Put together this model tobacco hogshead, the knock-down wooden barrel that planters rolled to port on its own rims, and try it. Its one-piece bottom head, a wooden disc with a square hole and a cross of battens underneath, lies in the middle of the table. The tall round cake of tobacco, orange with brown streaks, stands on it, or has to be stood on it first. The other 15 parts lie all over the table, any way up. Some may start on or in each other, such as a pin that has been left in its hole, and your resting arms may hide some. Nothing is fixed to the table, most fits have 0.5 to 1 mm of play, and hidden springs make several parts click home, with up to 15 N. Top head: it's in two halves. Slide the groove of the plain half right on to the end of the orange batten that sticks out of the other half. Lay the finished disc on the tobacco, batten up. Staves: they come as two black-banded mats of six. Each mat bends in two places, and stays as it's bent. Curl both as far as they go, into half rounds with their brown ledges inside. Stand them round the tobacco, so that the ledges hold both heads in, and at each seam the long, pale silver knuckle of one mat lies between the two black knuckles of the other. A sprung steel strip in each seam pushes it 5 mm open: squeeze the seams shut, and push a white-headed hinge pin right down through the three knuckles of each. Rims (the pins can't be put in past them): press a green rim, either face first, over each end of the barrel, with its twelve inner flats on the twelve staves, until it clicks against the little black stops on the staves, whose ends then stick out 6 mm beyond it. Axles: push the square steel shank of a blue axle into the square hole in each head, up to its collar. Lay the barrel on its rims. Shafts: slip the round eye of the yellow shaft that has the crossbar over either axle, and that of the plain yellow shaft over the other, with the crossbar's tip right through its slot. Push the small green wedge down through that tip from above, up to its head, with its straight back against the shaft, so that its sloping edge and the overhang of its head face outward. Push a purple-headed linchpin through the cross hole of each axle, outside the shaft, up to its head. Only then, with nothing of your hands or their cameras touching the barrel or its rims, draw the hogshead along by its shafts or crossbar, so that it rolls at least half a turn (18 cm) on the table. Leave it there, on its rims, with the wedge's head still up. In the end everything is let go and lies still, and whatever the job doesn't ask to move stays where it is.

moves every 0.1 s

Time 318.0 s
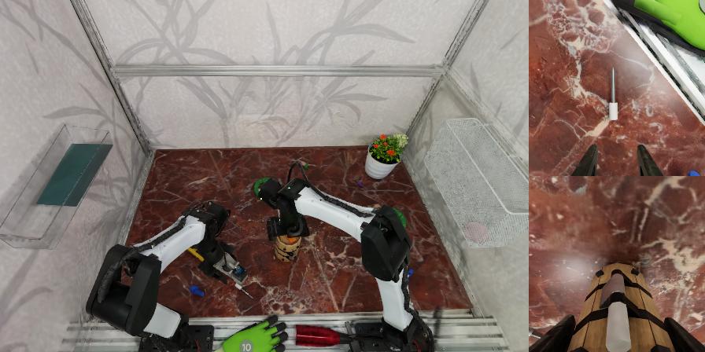C551 R520706349500600500599500515079 L477711318533590472439498421035

L509521498501500499500
L510519503503499498500
L510512508504499498500
L509509509504499498500
L508508508504498498500
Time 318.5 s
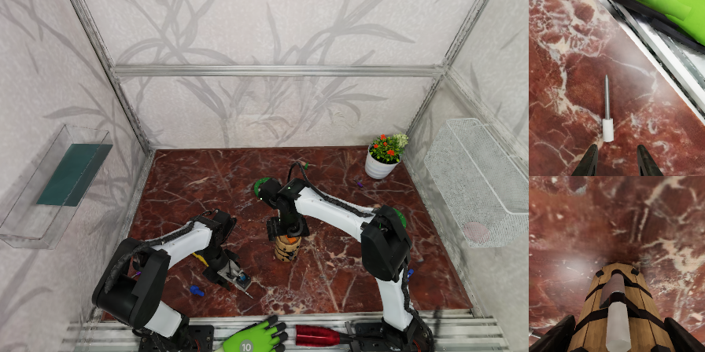C551 R520706349500600500599500515079 L479717316532590471437497422035

L507509505503498498500
L507509504503498498500
L508508505503498498500
L508508505503498498500
L507506506502498499500
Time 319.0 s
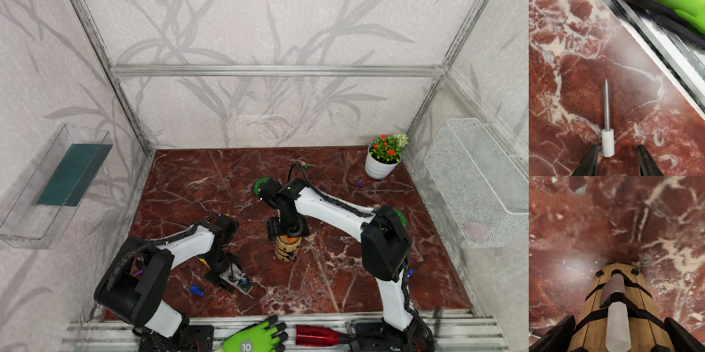C551 R520706349500600500599500515079 L480721315532590471437498422035

L505504506502498499500
L504502507502498499500
L504500507503498498500
L504500506502498498500
L503500506502499499495
